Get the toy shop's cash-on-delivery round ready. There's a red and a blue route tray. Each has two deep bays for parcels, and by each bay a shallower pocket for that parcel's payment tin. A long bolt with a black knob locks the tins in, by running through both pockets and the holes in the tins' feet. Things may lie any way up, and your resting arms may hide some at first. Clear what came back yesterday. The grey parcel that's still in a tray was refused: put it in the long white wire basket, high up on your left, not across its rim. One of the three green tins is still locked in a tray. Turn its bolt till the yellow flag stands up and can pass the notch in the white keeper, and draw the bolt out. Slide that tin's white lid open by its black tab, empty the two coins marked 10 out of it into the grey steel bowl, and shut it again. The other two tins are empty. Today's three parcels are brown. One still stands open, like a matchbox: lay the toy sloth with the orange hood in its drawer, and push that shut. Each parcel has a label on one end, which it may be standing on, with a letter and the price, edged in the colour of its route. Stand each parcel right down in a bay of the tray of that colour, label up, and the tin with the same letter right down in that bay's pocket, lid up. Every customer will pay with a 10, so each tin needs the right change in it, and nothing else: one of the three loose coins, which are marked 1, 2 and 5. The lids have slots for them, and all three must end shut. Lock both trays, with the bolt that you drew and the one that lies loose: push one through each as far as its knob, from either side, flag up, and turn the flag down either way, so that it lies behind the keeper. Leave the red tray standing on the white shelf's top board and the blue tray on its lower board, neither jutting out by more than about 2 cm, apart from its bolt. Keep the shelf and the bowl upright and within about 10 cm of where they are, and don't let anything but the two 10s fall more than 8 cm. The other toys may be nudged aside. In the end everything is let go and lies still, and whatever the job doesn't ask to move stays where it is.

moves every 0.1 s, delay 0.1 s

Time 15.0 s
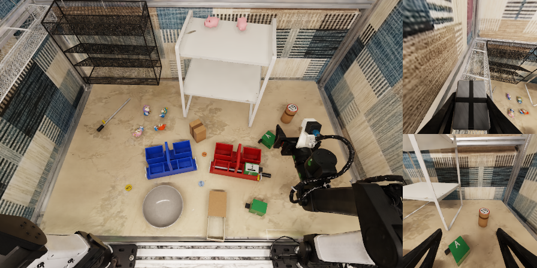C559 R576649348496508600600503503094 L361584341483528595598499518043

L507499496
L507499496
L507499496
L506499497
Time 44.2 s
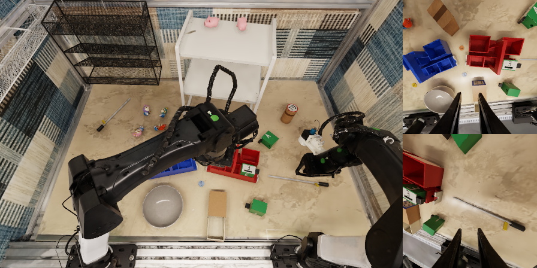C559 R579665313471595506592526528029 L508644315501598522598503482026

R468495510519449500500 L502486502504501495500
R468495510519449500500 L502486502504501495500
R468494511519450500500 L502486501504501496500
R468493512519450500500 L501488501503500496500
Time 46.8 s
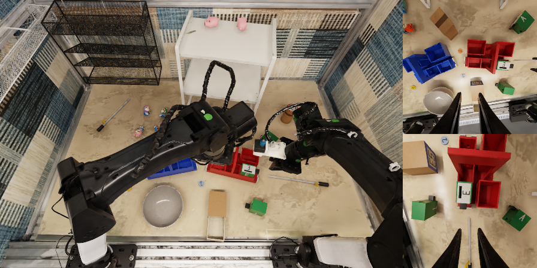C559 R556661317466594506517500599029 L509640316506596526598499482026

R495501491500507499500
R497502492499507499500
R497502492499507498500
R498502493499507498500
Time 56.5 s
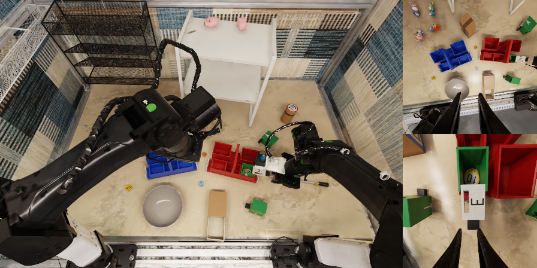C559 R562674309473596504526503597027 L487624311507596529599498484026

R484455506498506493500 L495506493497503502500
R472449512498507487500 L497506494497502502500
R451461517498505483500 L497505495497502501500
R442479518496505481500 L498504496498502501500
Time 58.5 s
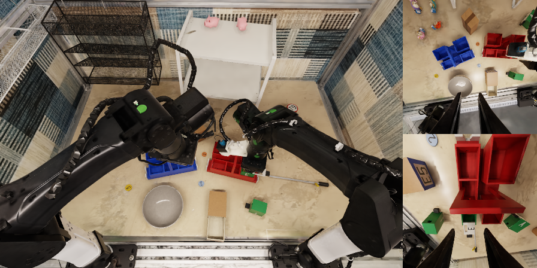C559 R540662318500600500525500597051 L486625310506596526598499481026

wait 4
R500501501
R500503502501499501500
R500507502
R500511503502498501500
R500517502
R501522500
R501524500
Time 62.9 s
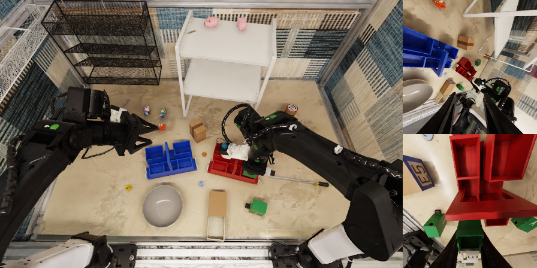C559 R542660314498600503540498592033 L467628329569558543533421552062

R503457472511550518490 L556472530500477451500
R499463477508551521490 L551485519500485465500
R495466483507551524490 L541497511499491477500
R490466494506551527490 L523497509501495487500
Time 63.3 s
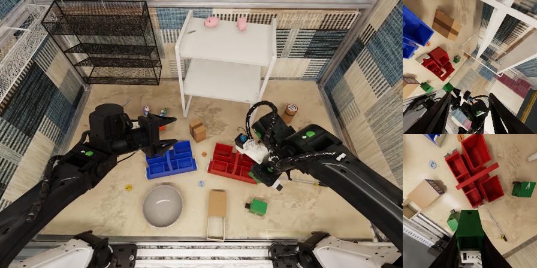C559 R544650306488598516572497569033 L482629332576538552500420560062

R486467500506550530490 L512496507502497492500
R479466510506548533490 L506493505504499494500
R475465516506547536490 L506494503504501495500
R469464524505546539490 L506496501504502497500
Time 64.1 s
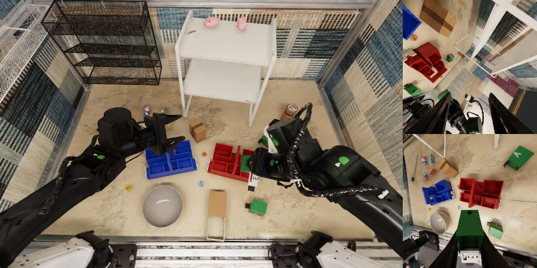C559 R535637309465585540590543489033 L485629335576532556490420560062

R446459550500537551490 L503497499
R441461554498534552490 L502498499
R438460556497532553490
R436462557497528551490
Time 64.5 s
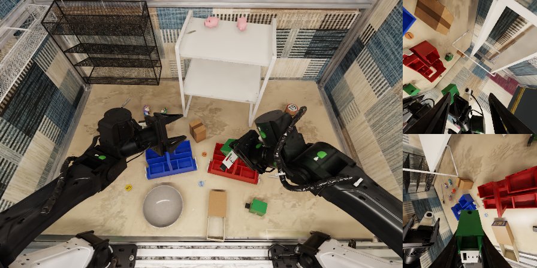C559 R519635323451571550553570453033 L486628334578530555489419558062

R437463556498524548490
R448465545501517537490
R459464536504511528490
R471455525508506522490
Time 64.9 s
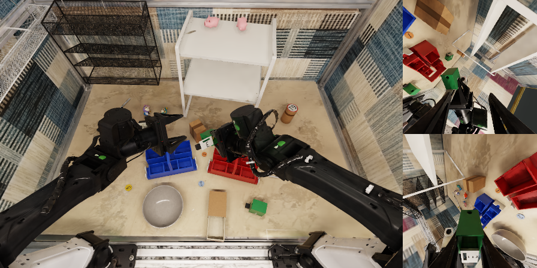C559 R507642333446566552524572435033 L486628334578530555490419558062

R479451520511504518490
R484452515512502515490
R485455513511501513490
R486456512511501512490
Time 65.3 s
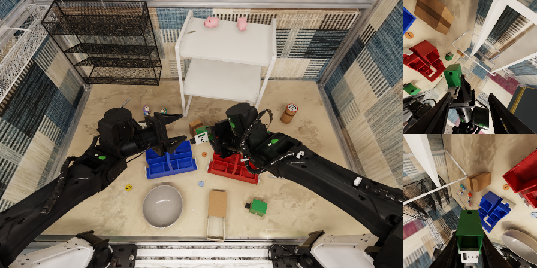C559 R505640335444563554518573434033 L486628334578530555490419558062

R487457512511500512490
R488461511511500511490
R492471508509500508490
R495479505506500506490
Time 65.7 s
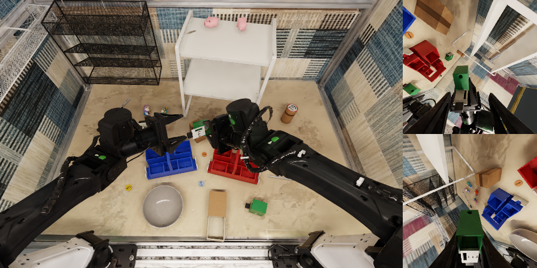C559 R502634338440555558513578438033 L486628334578530555490419558062

R498485503504500504490
R499489501503500502490
R500493500
R501497500
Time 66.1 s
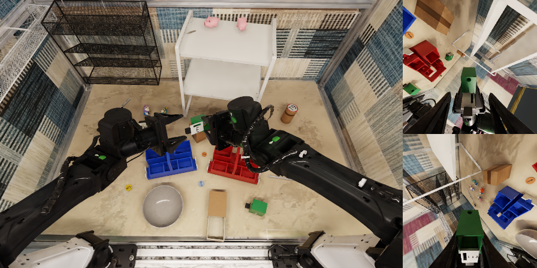C559 R501630339438551560510580441033 L486628334578530555490420558062

hold
R501502500
R501502500
hold
R501502500
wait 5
L502498502
L504497504501499500500
L510495509
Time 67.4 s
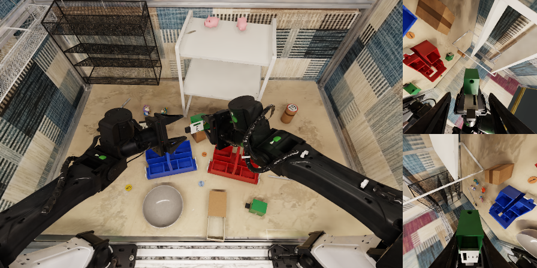C559 R501629339438551560510581442033 L487629334578531554490420559062

L514490513503499499500
L517490518504498498500
L517490518505498497500
L514490517505498497500
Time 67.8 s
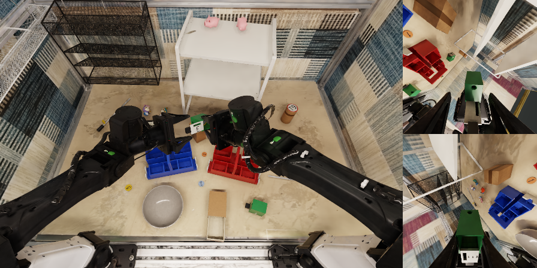C559 R501630339438551560510580441033 L491631336578533553492421561062

L511489515505498497500
L509487513505498496500
L508488512505498496500
L508489511504498497500
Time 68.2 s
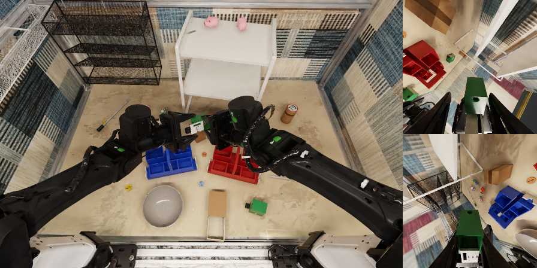C559 R501630339438551560510580441033 L495633339578533553492421561062

L506488510504498497500
L506488509504498497500
L505489508504499497500
L504490507504499498500
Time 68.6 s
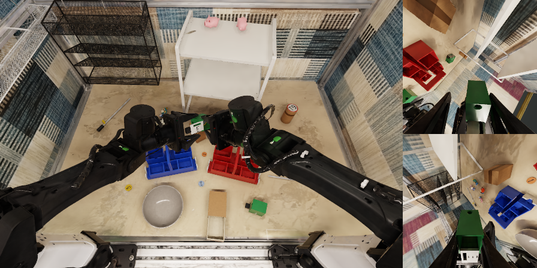C559 R501630339438551560510580441033 L497634340578533553492421561062

L503488507504499498500
L502485506504499497500
L502485506504499497500
L501486506504499497500
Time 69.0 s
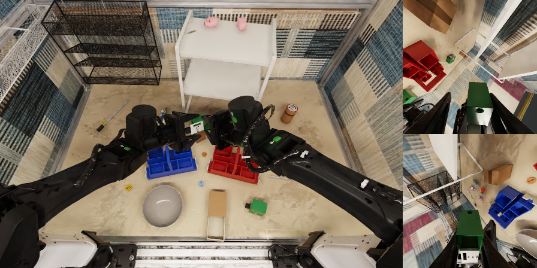C559 R501630339438551560510580441033 L497635340578533553493421561062

L501487506504499497500
L501488505504499498463
L500492504502499499463
L500496503501499499481
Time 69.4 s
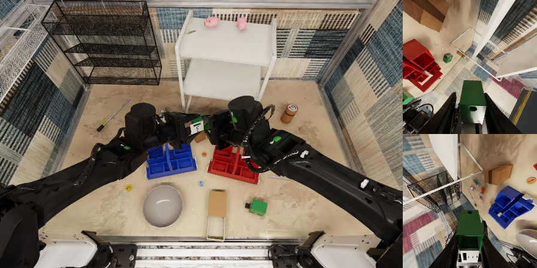C559 R501630339439552560510580441033 L498632341579530554491419559034

L500498501500499500491
L500498501500499500491
L500498501500499500491
hold
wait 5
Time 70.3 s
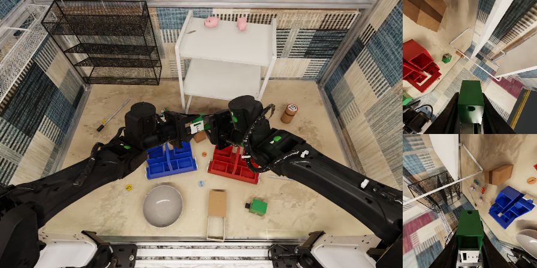C559 R501629339439551560510581442033 L498632342578530554491419558034

hold
hold
R499501499
R499501499
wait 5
R500501499500500500515
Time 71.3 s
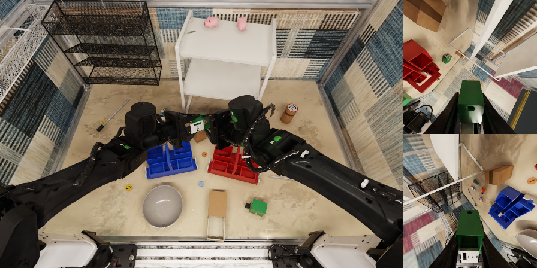C559 R501629339439551560510581442033 L498632342578530555491419558034

R500501499500500500515
R504501494498500499511
R511502490497500498500
R521495480497500498500 L500500499
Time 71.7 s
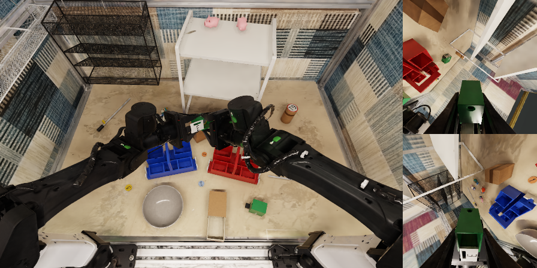C559 R501629338438551560510581442047 L498632342578531555489420560034

R531488470497500498500
R532485470498500499500
R528488474498500499500
R519503485496500497500 L494512486498506507490
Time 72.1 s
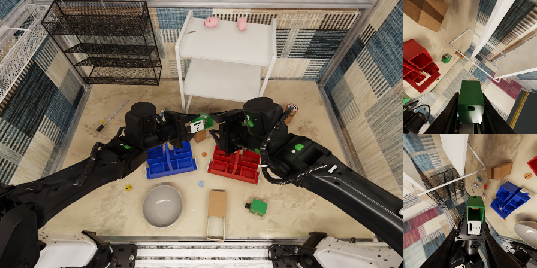C559 R508617331436545562507584446047 L498632342578531555490420559034

R512517491494500496500 L488524473495511513490
R507523495493499495500 L472533449490519521490
R506522496494499496500 L457537431488524527490
R506520497495499496500 L445539421486527533490
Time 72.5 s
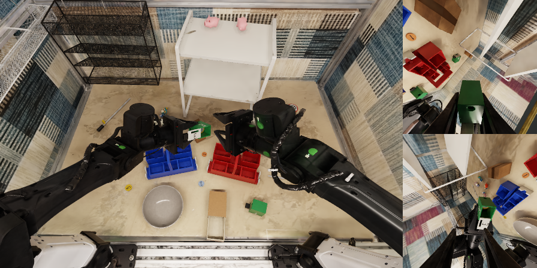C559 R509617329437546562507583445047 L492636333578544544509422562034

R505519497495499496500 L442542414484530536490
R504515497496499497500 L445541420483531539490
R502509498498499498500 L446537426483532540490
R501505499 L451535436483531541490
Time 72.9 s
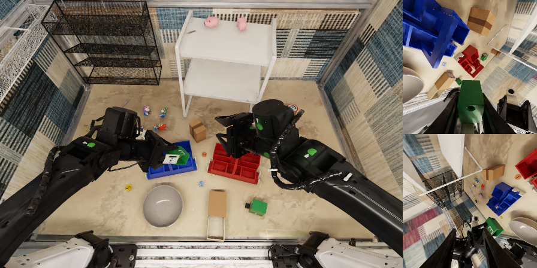C559 R511620329438550560509581442047 L478642317568569524545434560034

R501502500 L452536445483529542490
L459540457482527544490
L464539464482527544490
R500500501 L474534477486523542490
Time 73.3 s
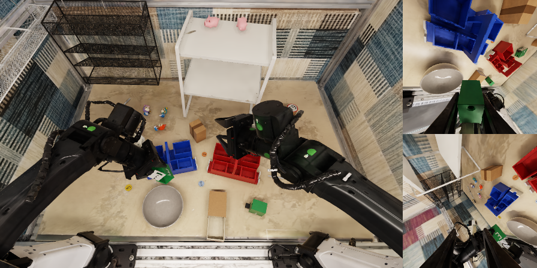C559 R511621328438551560510581442047 L468649306537593500583466544034

L478529486491519539490
L483521492502509532490
L485514496511502526490
R499499500 L484508495519496521490
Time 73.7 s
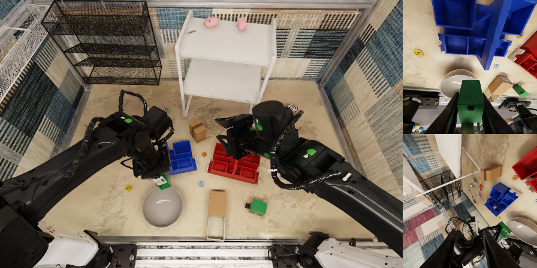C559 R511622328438551559510581442047 L469655307511599499596490527034

L483505493525492518490
L480503491528490516490
L480501493530489515490
L480503496530488514490
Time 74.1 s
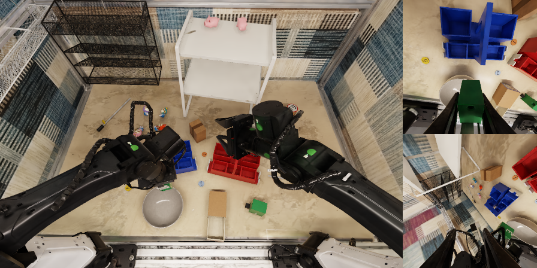C559 R511622328438551559510581442047 L470655304501596527596492525034

L480504497531488514490
L480505496532488514490
L479503496534488514490
L480503496535489513490
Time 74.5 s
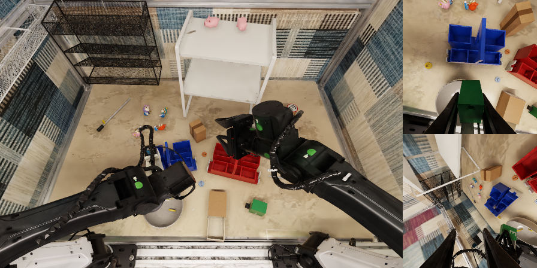C559 R511622328438551559510581442047 L471656300494586551596492526034

L479501497536489512490
L479502496534491514490
L478503495531493516490
L478503496524496517490
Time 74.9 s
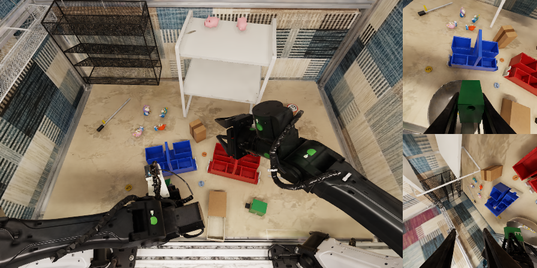C559 R511621328438551560510581442047 L473658296487565575596488526034

L477503498517498517490
L476499501512498515490
L476498502509499515490
L476497503508499515490
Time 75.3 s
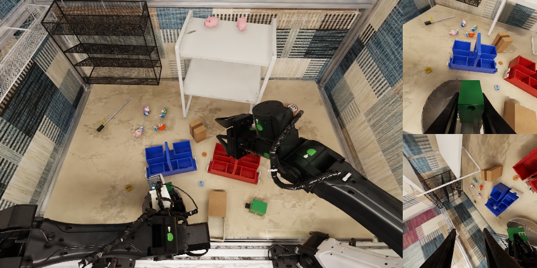C559 R511621328438551560510581442047 L473659295485558580595487527034

L476498503507500515490
L476498503506500516490
L476499503505500516490
L479499503504500514490
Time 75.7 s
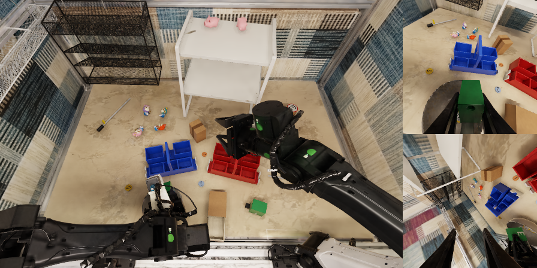C559 R511621329438551560510581442047 L472659295483556581595489528034

L484498502503500511490
L489497501502500508490
L493497501501500505490
L495499500500500503490
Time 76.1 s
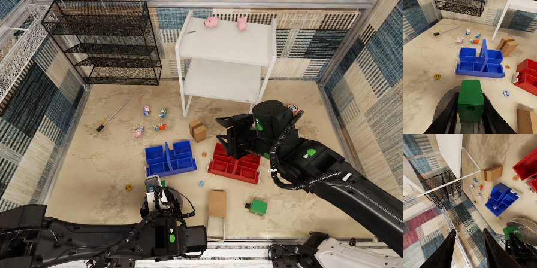C559 R511621329438551560510581442047 L468659296478551583596497527034

L498500500
hold
hold
hold
